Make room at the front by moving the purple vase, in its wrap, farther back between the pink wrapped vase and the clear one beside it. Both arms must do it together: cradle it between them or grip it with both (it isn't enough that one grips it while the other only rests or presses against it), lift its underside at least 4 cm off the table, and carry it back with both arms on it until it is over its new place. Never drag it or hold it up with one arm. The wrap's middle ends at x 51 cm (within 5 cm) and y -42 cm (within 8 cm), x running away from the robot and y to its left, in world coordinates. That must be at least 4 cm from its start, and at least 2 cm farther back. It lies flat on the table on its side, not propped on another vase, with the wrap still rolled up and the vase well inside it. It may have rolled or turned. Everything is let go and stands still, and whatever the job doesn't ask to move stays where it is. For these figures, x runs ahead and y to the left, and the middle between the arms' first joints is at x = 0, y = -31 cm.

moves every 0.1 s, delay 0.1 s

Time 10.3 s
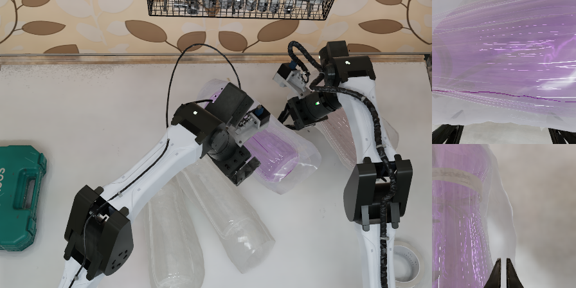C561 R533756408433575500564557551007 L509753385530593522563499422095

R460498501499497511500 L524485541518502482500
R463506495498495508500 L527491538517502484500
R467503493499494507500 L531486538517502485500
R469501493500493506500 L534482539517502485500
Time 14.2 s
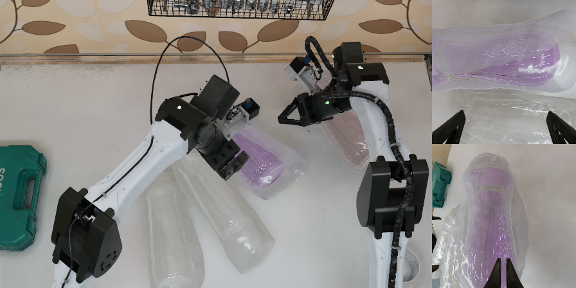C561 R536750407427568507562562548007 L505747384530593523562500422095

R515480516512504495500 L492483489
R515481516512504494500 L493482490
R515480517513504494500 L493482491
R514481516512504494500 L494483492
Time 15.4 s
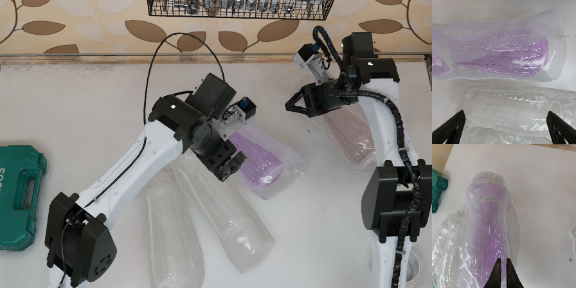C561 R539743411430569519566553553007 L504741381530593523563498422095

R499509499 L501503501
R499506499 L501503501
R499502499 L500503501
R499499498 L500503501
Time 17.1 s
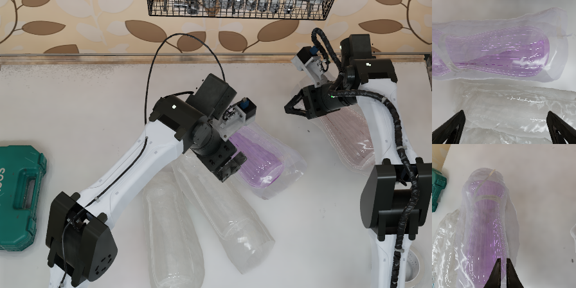C561 R539745411430570516566554552007 L504742381530593522563498422095

hold
hold
hold
hold
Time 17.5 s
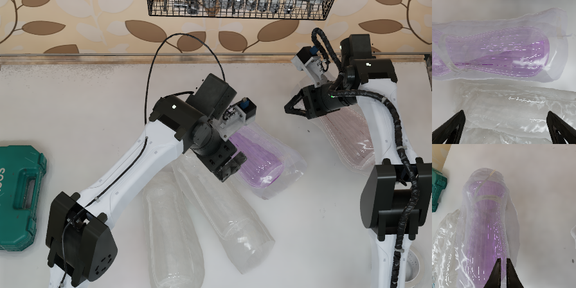C561 R539745411430569516566554552007 L504742381530593522563498422095

hold
hold
hold
hold
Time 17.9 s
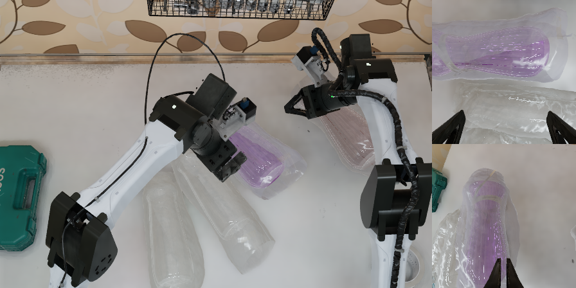C561 R539745411430569517566554552007 L504742381530593522563498422095

done
